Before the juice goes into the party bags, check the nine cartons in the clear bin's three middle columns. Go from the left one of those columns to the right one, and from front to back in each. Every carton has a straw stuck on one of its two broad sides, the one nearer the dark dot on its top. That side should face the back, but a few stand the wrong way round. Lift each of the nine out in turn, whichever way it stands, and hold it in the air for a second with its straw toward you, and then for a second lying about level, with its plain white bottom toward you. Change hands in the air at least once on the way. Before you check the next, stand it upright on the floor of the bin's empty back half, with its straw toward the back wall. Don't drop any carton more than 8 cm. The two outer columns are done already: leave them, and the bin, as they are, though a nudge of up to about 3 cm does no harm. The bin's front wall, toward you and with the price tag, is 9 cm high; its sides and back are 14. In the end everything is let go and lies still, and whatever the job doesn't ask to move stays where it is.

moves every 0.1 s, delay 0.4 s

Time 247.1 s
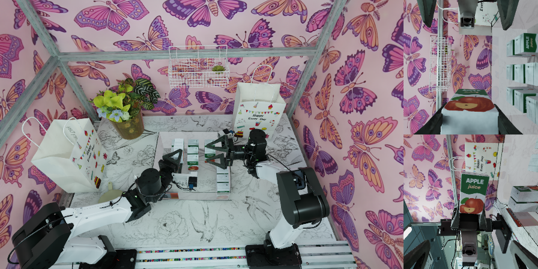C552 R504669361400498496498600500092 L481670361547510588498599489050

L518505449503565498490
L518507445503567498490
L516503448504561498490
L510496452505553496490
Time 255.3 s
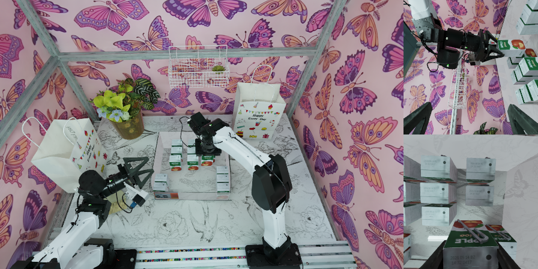C552 R506693377498595532600501506050 L454666346585499553499600505092

R503506528510504499490 L501497499
R505505522508503498490 L501497499
R508505518507503497490 L500497500
R510502515506503497490 L500497500
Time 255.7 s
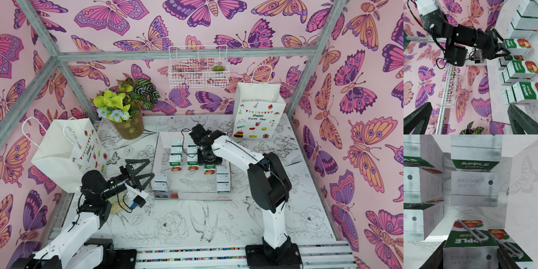C552 R508706376500595531600498506050 L454670346585503553499600495092

R511500513506504496490 L501497500
R511497512506504496490 L501497500
R511498512506504496490 L500497500
R511497512506504496490 L500497500
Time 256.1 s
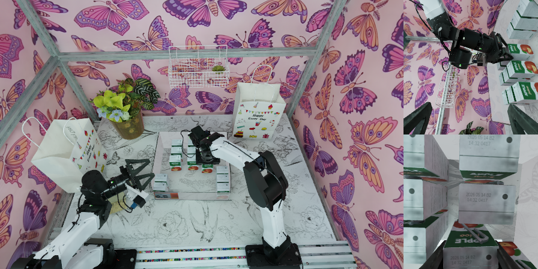C552 R506710379498594534600500506050 L454671346585503553499600495092

R511497512505504496490 L501497500
R511497512505504496490 L500498500
R511497512505504496490
R510497510505503497490
R508497507504503497490
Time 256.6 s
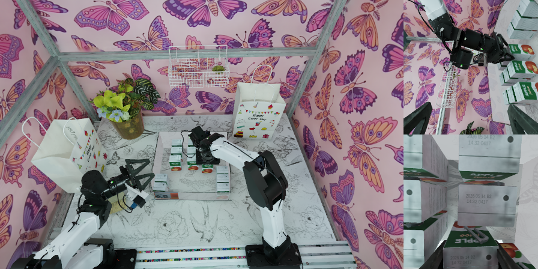C552 R506710379498594534600500506050 L454670346585503553499600496092

R505498504502501498490
R501497501
R499498500
R499498500
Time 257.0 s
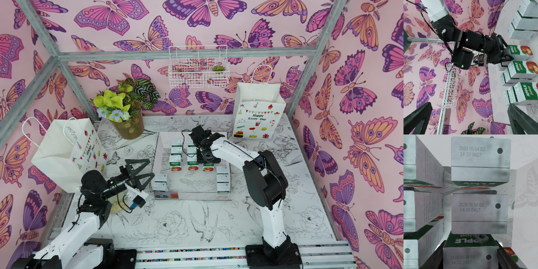C552 R508710381501593537600498504050 L454670346585502553499600496092

R499498500
R498498500
R499498500
R499498500
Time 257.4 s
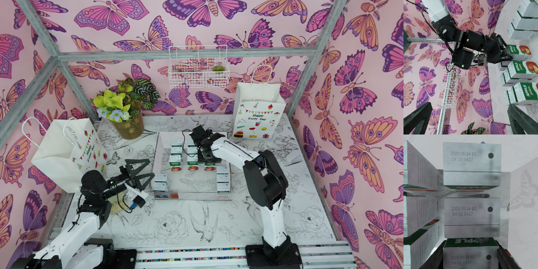C552 R509710382503592538600496503050 L454670346585502553499600496092

R499498500
R499498500
R499498500
R499498500
R499498500500500501514
R499499500500500501514
R499498500500500501511
hold
R499491498
R500484497
R500469495
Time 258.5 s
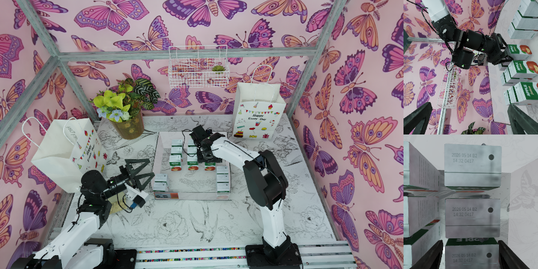C552 R508710382503592539600496503063 L454670346585502553499600497092

R501457491
R502447489
R503443487
R510447481496501498500
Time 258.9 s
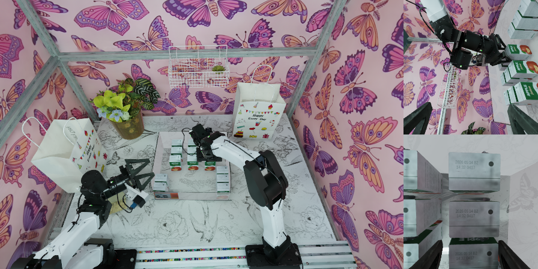C552 R508707383502592539600496503063 L454670346585502553499600497092

R516453475495501497500
R530464460494501496500
R540470449494501497500
R549480440495500497500
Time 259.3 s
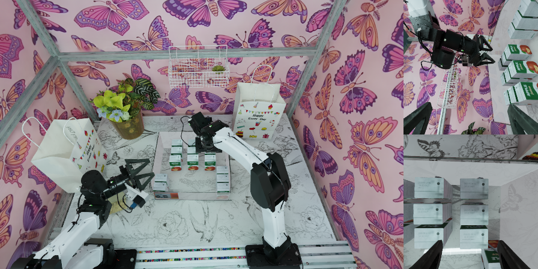C552 R507690385500590543600499503063 L454670346585502553499600497092

R553490438495500497500
R551500442495500497500
R546504447495499498500
R533506460495499498500
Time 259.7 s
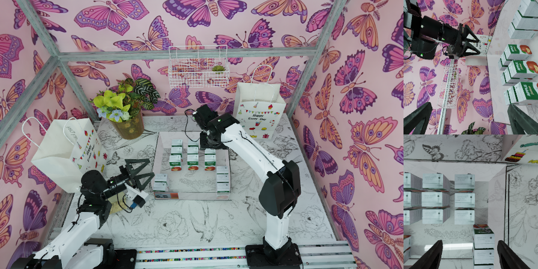C552 R514675376500591542600499503063 L454670346585502553499600497092

R522507470495498498500
R510509482495498498500
R505513488494498498500
R503513491494499498500
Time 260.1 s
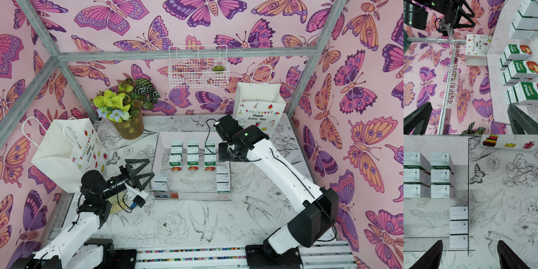C552 R530671359501590543600498501063 L454670346585502553499600497092

R502512492495499499500
R502512493495499499500
R502511493495499499500
R502508494497500499500
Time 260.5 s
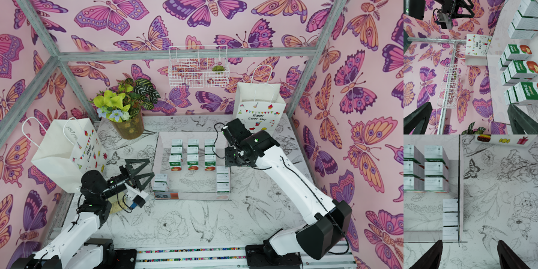C552 R534670355501591542600498502063 L454670346585502553499600497092

R501504496
R500503498
hold
hold
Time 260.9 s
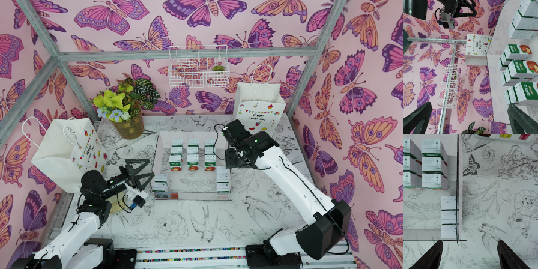C552 R534672354502592540600497503063 L454670346585502553499600497092

hold
hold
hold
hold
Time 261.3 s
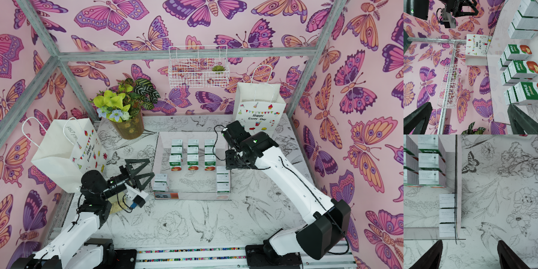C552 R535673353502592539600496503063 L454670346585502553499600497092

hold
hold
hold
hold
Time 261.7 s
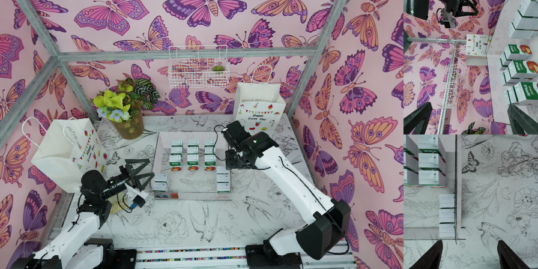C552 R535673353502592539600496503063 L454670346585502553499600497092

hold
hold
hold
hold
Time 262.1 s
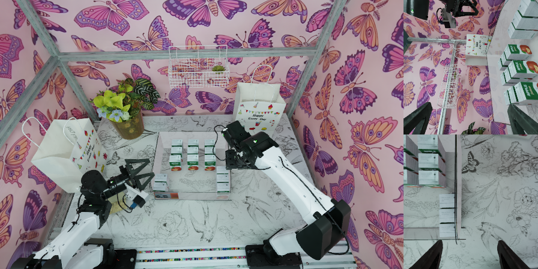C552 R535673353502592539600497502063 L454670346585502553499600497092

done
